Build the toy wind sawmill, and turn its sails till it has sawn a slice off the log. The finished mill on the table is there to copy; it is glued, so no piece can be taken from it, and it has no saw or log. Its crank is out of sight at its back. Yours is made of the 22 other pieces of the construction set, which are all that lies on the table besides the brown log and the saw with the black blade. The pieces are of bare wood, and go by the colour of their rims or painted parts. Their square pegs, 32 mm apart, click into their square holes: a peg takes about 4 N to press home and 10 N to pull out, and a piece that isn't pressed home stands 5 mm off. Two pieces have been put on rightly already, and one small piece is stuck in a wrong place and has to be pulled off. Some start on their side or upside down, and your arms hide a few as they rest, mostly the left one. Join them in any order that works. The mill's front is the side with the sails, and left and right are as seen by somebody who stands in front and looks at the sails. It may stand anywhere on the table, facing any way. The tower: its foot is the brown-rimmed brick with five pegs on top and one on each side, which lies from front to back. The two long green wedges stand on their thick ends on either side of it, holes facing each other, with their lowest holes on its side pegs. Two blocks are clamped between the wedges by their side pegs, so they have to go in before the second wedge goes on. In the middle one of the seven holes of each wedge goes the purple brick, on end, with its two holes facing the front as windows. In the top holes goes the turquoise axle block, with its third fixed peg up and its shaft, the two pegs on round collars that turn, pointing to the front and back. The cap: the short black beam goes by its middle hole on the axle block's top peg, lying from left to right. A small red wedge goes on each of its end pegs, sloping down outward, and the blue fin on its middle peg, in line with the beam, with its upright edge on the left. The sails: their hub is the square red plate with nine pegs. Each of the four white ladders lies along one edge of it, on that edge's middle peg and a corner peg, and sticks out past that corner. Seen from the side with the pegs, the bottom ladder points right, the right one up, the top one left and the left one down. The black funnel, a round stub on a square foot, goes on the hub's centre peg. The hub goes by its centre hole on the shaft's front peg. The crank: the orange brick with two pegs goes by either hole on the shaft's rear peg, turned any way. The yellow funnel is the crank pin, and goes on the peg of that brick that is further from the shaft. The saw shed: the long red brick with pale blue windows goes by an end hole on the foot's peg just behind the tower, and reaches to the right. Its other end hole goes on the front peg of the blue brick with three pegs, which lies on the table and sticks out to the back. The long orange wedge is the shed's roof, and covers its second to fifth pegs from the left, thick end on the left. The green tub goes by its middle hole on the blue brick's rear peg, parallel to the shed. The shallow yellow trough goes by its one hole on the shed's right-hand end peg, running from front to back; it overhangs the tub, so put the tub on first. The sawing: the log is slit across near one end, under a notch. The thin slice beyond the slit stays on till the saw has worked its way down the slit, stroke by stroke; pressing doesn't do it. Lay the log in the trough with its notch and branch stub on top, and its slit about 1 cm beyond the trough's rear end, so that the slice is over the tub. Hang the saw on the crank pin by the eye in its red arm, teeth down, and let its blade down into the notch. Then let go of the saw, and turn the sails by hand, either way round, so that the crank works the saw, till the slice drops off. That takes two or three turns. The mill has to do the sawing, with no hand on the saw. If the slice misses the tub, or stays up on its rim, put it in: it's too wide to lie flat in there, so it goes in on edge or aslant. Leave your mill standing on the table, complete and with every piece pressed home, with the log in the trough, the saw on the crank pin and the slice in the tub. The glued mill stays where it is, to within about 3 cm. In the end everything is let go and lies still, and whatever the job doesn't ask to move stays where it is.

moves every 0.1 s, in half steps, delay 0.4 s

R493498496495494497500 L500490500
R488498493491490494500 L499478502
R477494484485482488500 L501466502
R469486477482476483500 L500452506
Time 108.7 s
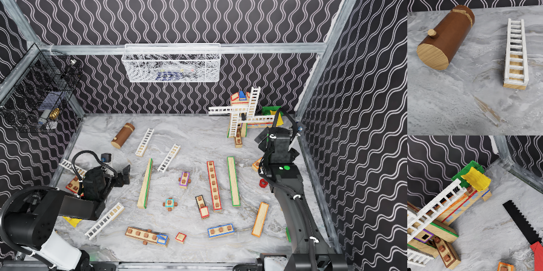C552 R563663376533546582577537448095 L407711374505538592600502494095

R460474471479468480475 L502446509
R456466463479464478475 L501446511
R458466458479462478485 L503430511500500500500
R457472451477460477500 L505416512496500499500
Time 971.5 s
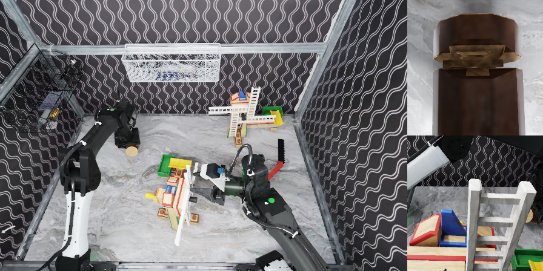C552 R490655325404518521519488597046 L417714403498599517597497526052

L508456461516440519490
L505466458515440521490
L504476455517442523490
L503478459520442524490
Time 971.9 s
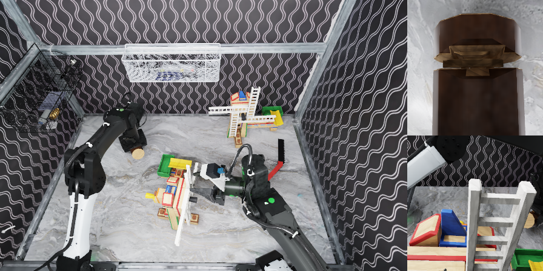C552 R490655325404518521519488597046 L423712397488599512587504549052

L499482458522444525490
L498482460526444526490
L497482464533446525490
L496482468536446526490
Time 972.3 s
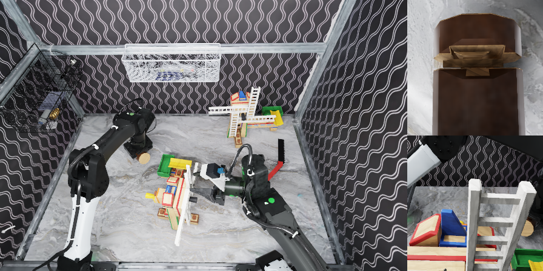C552 R490655325404518521519488597046 L427712390479597508573510567052

L494482469539452525490
L492480475539456525490
L487472488534468519490
L485476502529476514490
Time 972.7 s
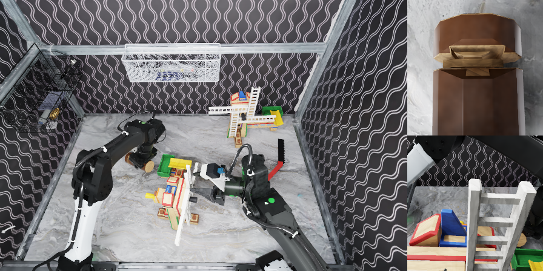C552 R490655325404518521519488597046 L430718381465594504551515585052

L481480507526484511490
L482486506522488512490
L483488502518492511490
L485490502514496508490
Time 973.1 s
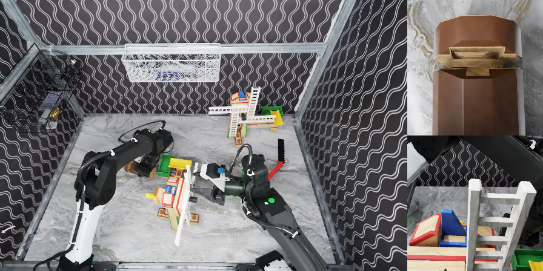C552 R490655325404518521519488597046 L432721375456589505533511594052

L487494501511498507490
L487500501507498504490
L490504499505498503490
L490504499505498503490
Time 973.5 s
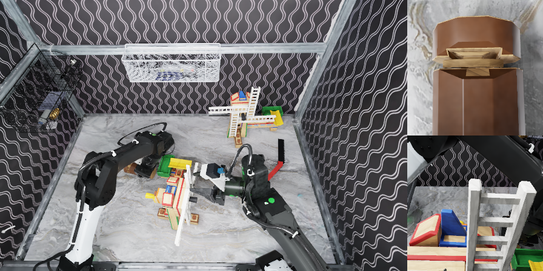C552 R490655325404518521519488597046 L431722375453588508528506596052

L490504499
L490504499
L490504499
L490502499
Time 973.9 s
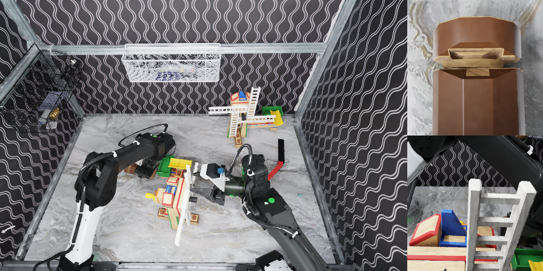C552 R490655325404518521519488597046 L431722375451587510528504596052

L492502500
L492502500
L492502500
L494502500
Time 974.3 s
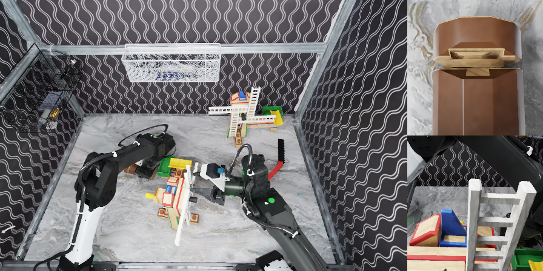C552 R490655325404518521519488597046 L431723375451586511527503596052

L494502500
L494502500
L494502500
L494502500
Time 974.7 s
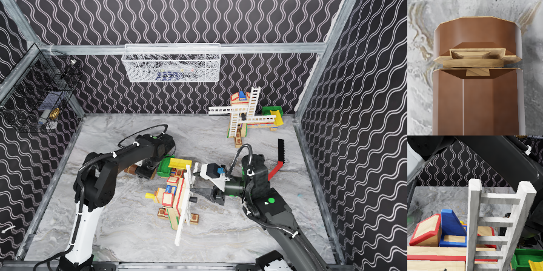C552 R490655325404518521519488597046 L431723375451586512527502596052

L494502498
L494502498
L494502498
L496502499
L496502499
L496502499
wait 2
L498502499499500502515
L498502499499500502515
L498502499499500502514
L508498500
L516496500
L516494500
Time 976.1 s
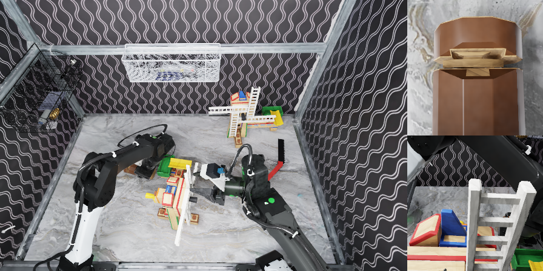C552 R490655325404518521519488597046 L430723375450586512527502596059

L517490498
L517488498
L515484498
L513480499
L511476499
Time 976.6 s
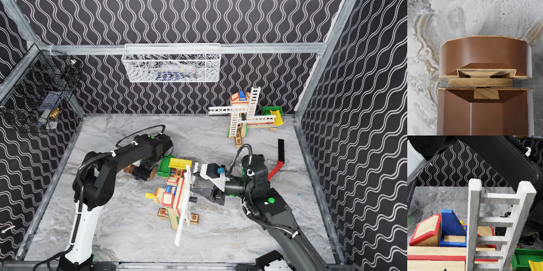C552 R490655325404518521519488597046 L428723375449585511525503597066

L513474497
L514472495
L514472495
L514470495
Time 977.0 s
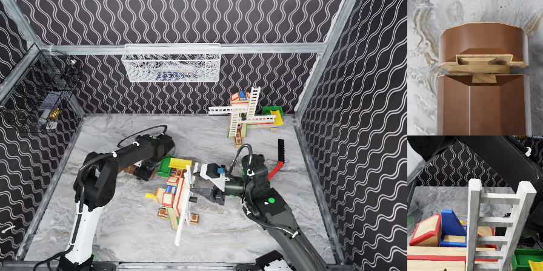C552 R490655325404518521519488597046 L430723375449585512526502596066

L514470495
L514468495
L514470493
L514470493
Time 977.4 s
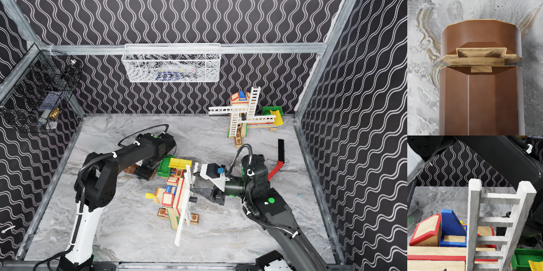C552 R490655325404518521519488597046 L431721375449585512526502596066

L512470493
L512470493
L512472493
L513472491
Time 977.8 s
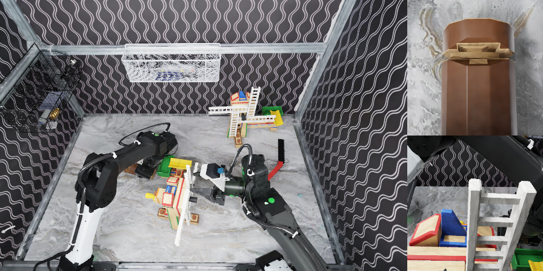C552 R490655325404518521519488597046 L433718375449585512526502596066

L511470489496500499500
L520460489
L528448489499500498500
L523460490
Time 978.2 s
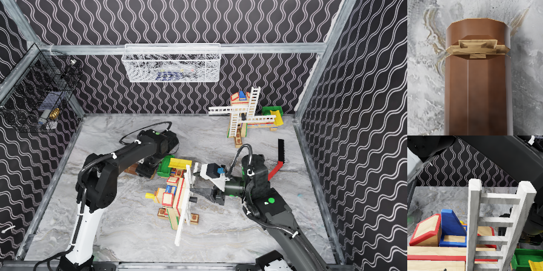C552 R490655325404518521519488597046 L434715375449585512526502596066

L512478485
L500494485494500500500
L499496489
L500498492
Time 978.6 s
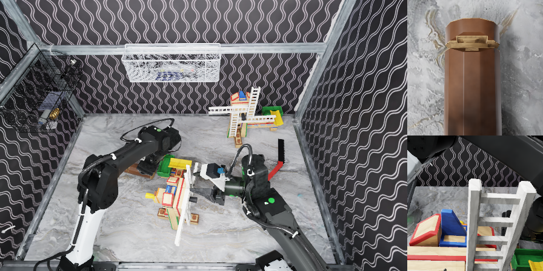C552 R490655325404518521519488597046 L437709375450585514527500596066

L500498492
L502498494
L502498494
L503498497
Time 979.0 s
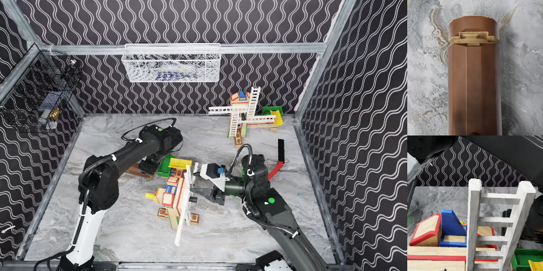C552 R490655325404518521519488597046 L438708374449585514527501596066

hold
hold
L501496502
L501496502
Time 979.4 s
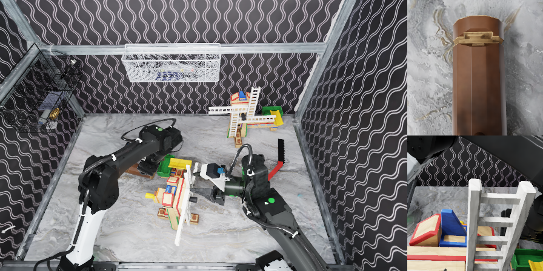C552 R490655325404518521519488597046 L438708373449585512527502596066

L501496502
hold
hold
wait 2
L502484499499504498500
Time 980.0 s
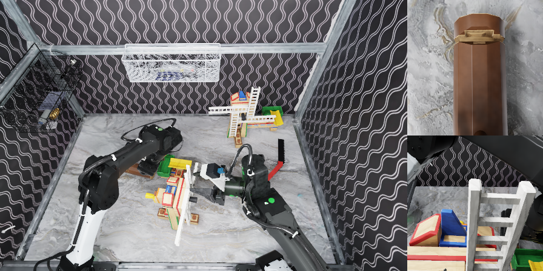C552 R490655325404518521519488597046 L438708373450586512527502596066

L504470499497506497500
L500462500489518493500
L494460500484530490500
L485462496480542489500
L480452499481546485500
L479446501484550483500
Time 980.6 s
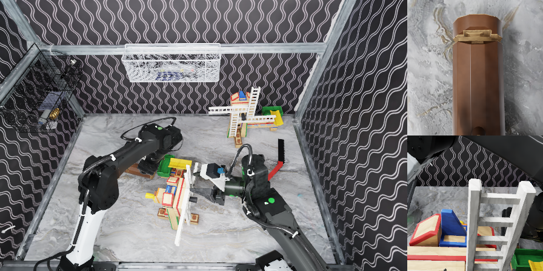C552 R490655325404518521519488597046 L439706374451586512528502596066

L484450506486554482500
L486458505488556482500
L489462503490558485500
L488462505492558483500
